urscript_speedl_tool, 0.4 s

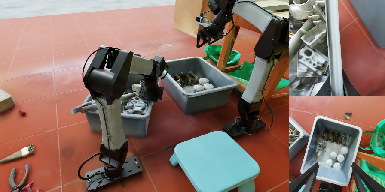R 308 353 953, -27 89 37, 83 1 56, 82. L 34 547 723, 5 92 38, 97 5 -24, 18. Camera 647, 0 58 81, 100 0 0

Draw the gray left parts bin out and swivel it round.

speedl(in_tool([0.117, -0.188, 0.146, 0.19, 0.06, -0.35]), a=5) # right
rq_move(62) # right
speedl(in_tool([-0.039, -0.005, -0.018, -0.06, -0.01, 0.17]), a=5) # left
rq_move(252) # left
